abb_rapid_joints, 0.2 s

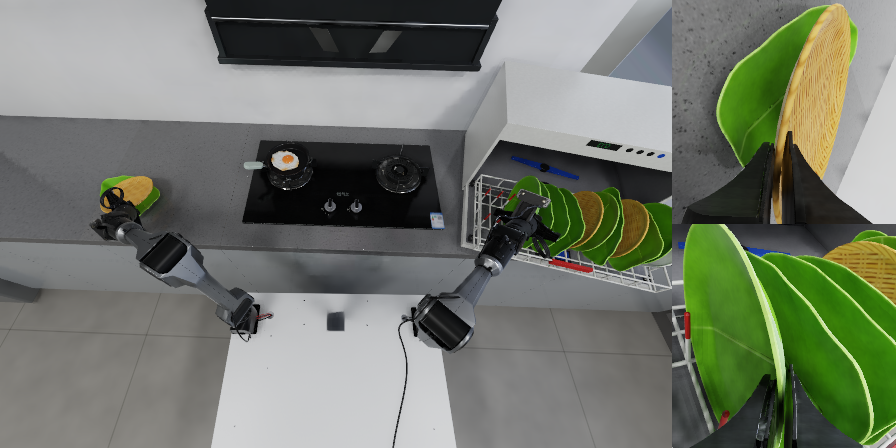R joints -43 60 -52 -22 26 7, 224 -546 192, 53 -73 -44, -68 -67 30, 5. L joints 60 104 -75 -51 27 -30, 305 687 75, 64 46 -62, 49 38 78, 6. Camera -177 6 865, 48 0 -88, 1 -100 1
T_ROB_R: MoveAbsJ [-43.2,59.9,-52.2,-21.6,25.6,7.4], vmax, fine, tool0;
T_ROB_R: g_MoveTo 4.9;
T_ROB_L: MoveAbsJ [60.2,103.6,-74.7,-51.3,27.3,-30.2], vmax, fine, tool0;
T_ROB_L: g_MoveTo 6.0;

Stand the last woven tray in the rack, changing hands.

T_ROB_R: g_MoveTo 0.0;
T_ROB_L: MoveAbsJ [60.6,101.6,-74.7,-53.1,29.0,-30.4], vmax, fine, tool0;
T_ROB_L: g_MoveTo 0.0;
